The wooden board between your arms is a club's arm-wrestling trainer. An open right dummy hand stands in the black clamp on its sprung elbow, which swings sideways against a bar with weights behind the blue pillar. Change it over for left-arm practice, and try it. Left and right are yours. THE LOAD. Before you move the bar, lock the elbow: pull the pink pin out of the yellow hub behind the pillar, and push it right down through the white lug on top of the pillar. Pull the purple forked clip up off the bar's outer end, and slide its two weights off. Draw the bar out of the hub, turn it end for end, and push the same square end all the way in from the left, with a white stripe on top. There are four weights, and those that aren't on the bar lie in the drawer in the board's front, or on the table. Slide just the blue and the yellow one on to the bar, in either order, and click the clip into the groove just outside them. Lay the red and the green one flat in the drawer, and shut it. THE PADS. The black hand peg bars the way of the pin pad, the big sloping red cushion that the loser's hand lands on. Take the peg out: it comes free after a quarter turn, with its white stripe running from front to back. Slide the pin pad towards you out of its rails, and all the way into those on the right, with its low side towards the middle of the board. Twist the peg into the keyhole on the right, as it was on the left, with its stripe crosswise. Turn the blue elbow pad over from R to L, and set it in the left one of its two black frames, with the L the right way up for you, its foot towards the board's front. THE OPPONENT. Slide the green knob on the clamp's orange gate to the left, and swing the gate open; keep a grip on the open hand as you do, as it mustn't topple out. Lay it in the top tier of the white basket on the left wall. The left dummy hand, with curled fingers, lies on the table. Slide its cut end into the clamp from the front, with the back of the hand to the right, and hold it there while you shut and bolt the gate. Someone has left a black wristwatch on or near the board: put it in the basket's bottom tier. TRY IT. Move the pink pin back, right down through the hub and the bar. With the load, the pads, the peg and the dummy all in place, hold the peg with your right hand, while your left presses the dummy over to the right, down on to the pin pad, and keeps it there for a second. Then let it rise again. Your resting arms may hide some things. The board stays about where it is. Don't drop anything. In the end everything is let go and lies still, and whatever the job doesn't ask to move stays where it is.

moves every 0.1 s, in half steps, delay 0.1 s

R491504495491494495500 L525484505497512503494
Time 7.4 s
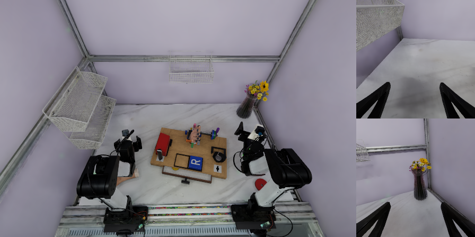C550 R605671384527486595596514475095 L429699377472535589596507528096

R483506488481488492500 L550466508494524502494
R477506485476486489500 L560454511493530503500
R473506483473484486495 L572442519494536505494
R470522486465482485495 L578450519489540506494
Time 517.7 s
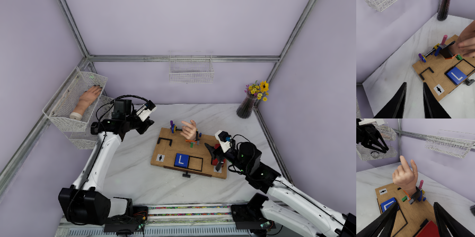C550 R542653349442523578577485562067 L470650375549563561567518428032

R538510490481542502492 L544496526497540487500
R540514488480546501492 L558502520497542487500
R533510486484538503500 L552496520500536487500
R536510487485540504500 L561508518498536488500
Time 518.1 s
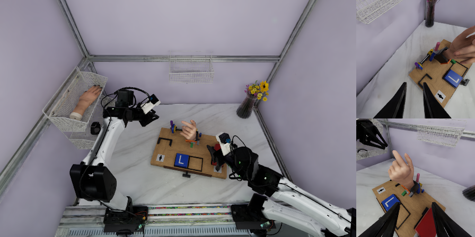C550 R545655345455531584586490550059 L477650384564560549554511416032

R540520488484542503500 L572514509498538488500
R536520487486540501500 L574510509500536487500
R534520485487540503492 L578518504498536488500
R536528487486540501492 L578520501498536488500
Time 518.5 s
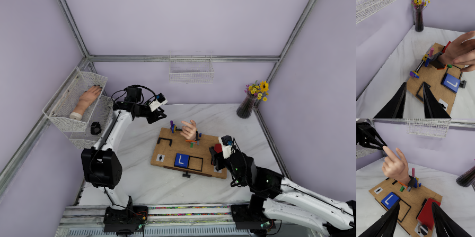C550 R548656341468536588593495536058 L487654387575556536539506408032

R536534484486540501500 L584518502501536489500
R535536482487540503500 L584522496501536489500
R536538481487540503500 L583524492500534487500
R536540481487542503500 L584524489500532487500
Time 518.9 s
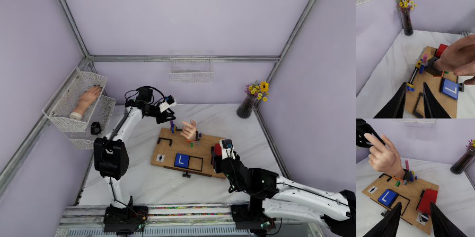C550 R551662338482544588598498522052 L500660388582553521523502403032

R531528488491532502500 L558512492502524490500
R533534486493532503492 L559512491502524490500
R533544484491532502492 L565514491502526490500
R532546479491532502500 L572520490500528490500
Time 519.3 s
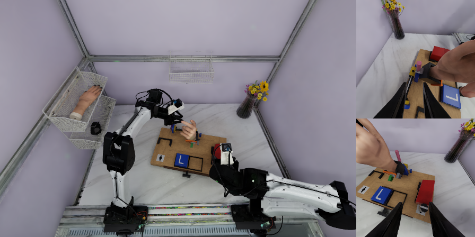C550 R553669336493550586600499509048 L510664387586549510512499401032

R527538486494528499500 L561522489499524493500
R527534489496526501500 L534512488499516496500
R525530490498522501500 L509498492500508497500
R522530490499518498500 L501488494
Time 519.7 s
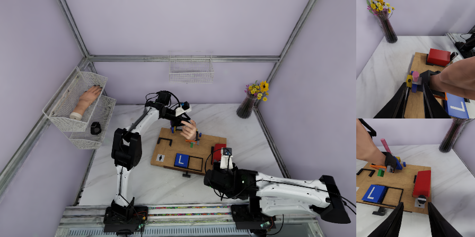C550 R555677332504556583600501494044 L520669387589546500500499400032

R521530491499516496500 L498490494
R522530492499514493500 L498494494
R522528492498512491500 L498494494
R522528492498508491500 L496496495
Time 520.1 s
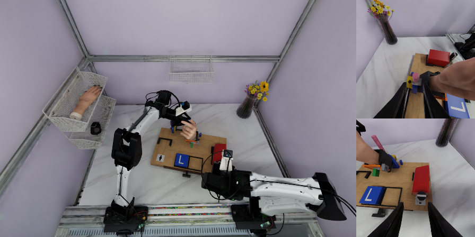C550 R556680331508558581599505486044 L521668387589545499499500400032

R522528492497508490500 L496498495
R522528492497506490500 L497502497
R521530491497506487500
R519524492497502487500
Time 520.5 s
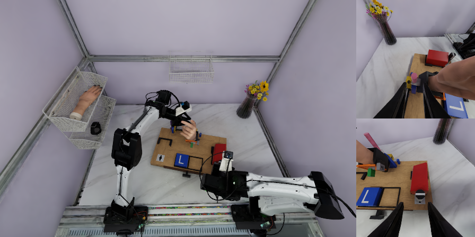C550 R556683331511558581598506482044 L521667386589545498498499400032

R518518493497502487500
R519514495497500487500
R519514495497500487500
R519512495497498487500
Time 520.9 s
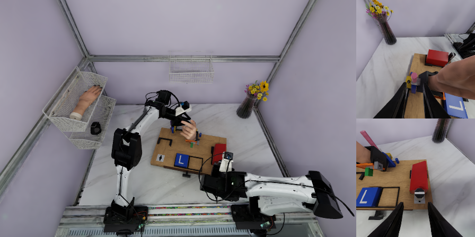C550 R557684330512559580598506481044 L520667386589545498498499400032

R519512495499498486500
R516510495498498488500
R510506497498500491500
R504502499
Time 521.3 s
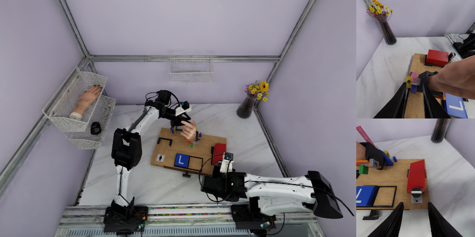C550 R558685330514559580598502481044 L520667386589545498498499400032

hold
hold
hold
hold
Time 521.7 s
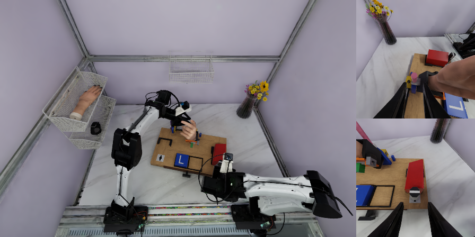C550 R559685330516559579598500481044 L520667386589545498498499400032

hold
L513512503
L521522504
L524524504
L525534503497498500496
L527538499
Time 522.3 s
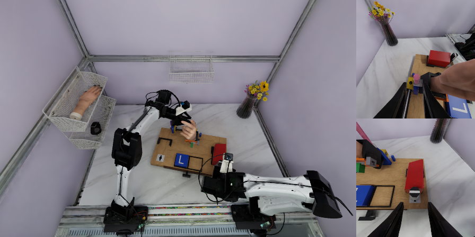C550 R559685330516559579598500481044 L521667387590544500499502400031

L527536499
L524528501
L521526501
L521528501
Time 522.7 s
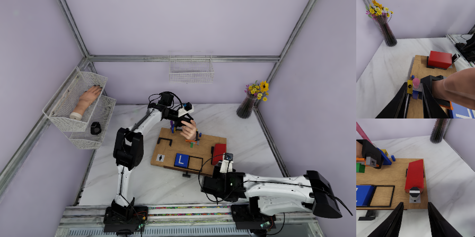C550 R559685330516559579598500481044 L524670387590543499498501400029

L523530500498496504500
L520530499497496505500
L514528501497496505500
L510524502498496507500
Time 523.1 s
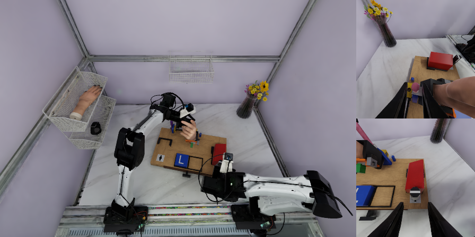C550 R559685330516559579598500481044 L527671387591542499498501400029

L505522503498496507500
L504522502498496507500
L504522502498498504500
L506520501498498504500
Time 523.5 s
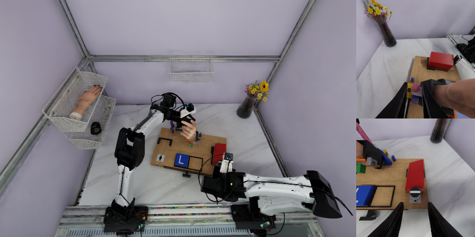C550 R559685330516559579598500481044 L527671387590543499499501400029

L506520501
L504516499
L502508499
hold
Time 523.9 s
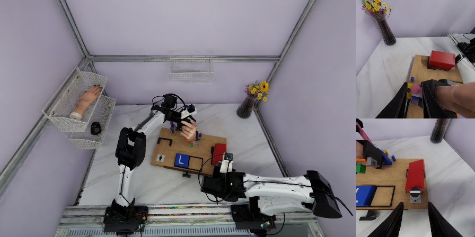C550 R559685330516559579598500481044 L528673387590544499499500400029

hold
hold
L498498501500500500472
L497498500500500500472
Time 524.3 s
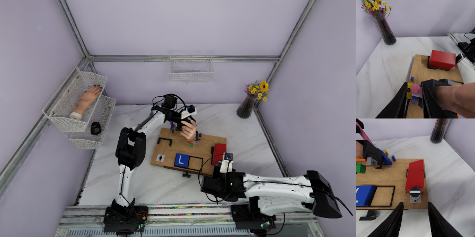C550 R559685330516559579598500481044 L528674387590545500499500400029

L498498501500500500486
L498498501501500502486
L498498501503500500486
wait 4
L500488500
L500478500
L500468500
L498458501
L500452500
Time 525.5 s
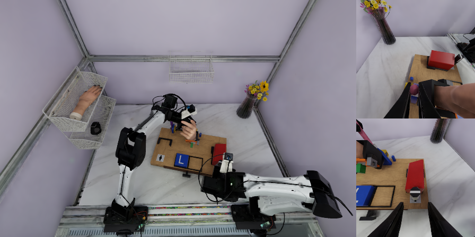C550 R559685330516559579598500481044 L528674386589545499500499400015

L500450500502500499490
L500448500
L500446500
L502458499
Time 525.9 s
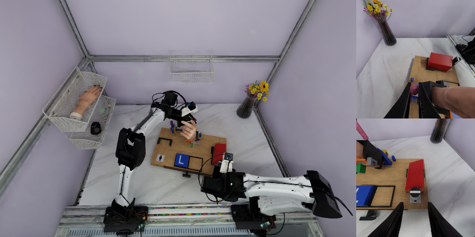C550 R559685330516559579598500481044 L528668387589546499500499400015

L500472497
L501486494
L499486496
L500486497
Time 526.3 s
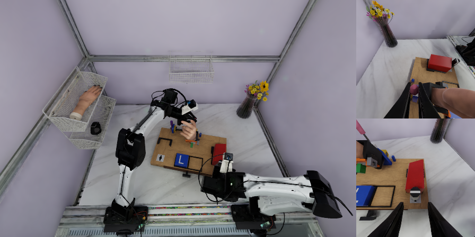C550 R559685330515559579598500481044 L528665387589546500500500400015

L500484497
L502486496
L503488497
L500492497
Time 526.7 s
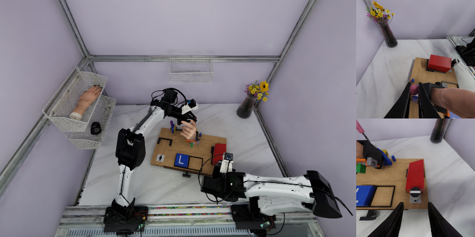C550 R559685330515559579598500481044 L528665387589546500500500400015

L500492497
L500494497
L500496497
L500496497
L500496497
L502496496
L502496499
hold
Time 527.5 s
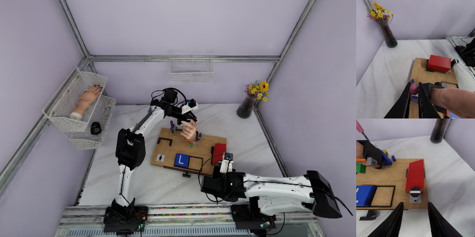C550 R559685330515559579598500481044 L528664387589545500500499400015

L502496512
L506498523
L509504534
L510524538
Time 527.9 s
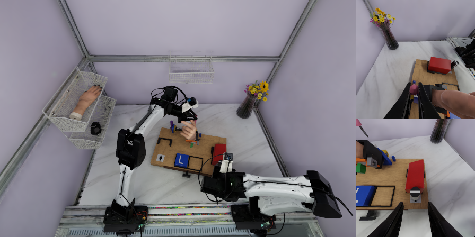C550 R559685330515559579598500481044 L529660388590544501499502400015

L506558526491500505490
L500572516491500505490
L495568507493500503490
L496562508
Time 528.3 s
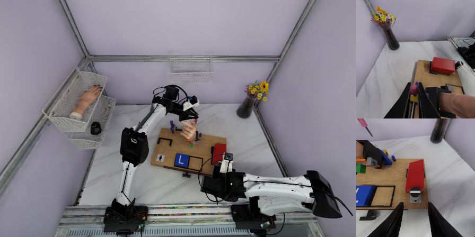C550 R559685330515559579598500481044 L531663392590544500499501400015

L498554510
L499546511
L498544510
L498540510
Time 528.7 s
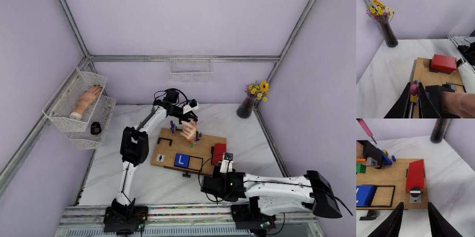C550 R559685330515559579598500481044 L531669391590544499499499400015

L496540508
L496542508
L496540508
L496532508
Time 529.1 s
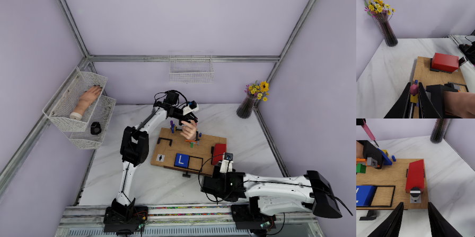C550 R559685330515559579598500481044 L531672391590544499499499400015

L496528508
L495526507
L495528507
L497526505
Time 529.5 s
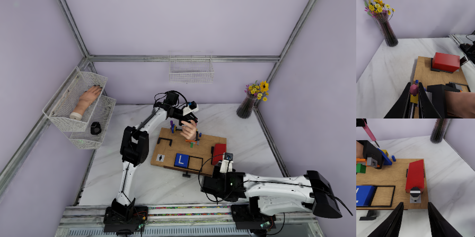C550 R559685330515559579598500481044 L531673392590544499499500400015

L498520504
L500516503
L500510500
hold
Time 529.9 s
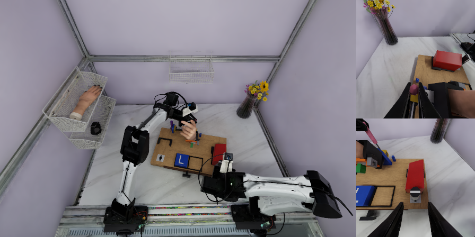C550 R559685330515559579598500481044 L530675392590544499499499400015

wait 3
L498500501
L497500500
L497502500
L496502501
L497506500
L498508501
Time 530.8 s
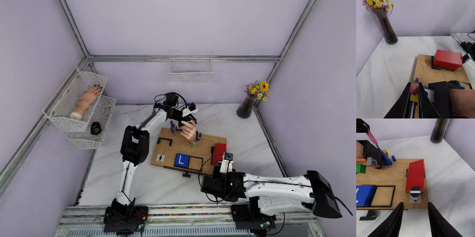C550 R559685330515559579598500481044 L530676392589545499499499400015

L500512500
L500510500
L500512503
L501512502
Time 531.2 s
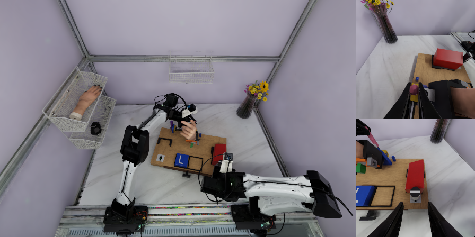C550 R559685330515559579598500481044 L530678392589545499499499400015

L501508502
L501506502
hold
hold
